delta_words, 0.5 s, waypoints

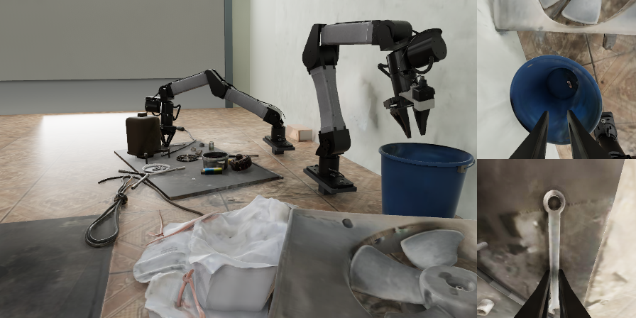R -342 395 1675, -8 99 -8, -50 3 86, 13. L 425 175 866, 20 94 -29, -97 22 6, 29. Camera 410, 0 27 96, 100 0 0

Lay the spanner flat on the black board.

R left 15 down 3 near 1 tipnear 1 tipleft 4 close 13 L right 0 tipaway 0 open 1
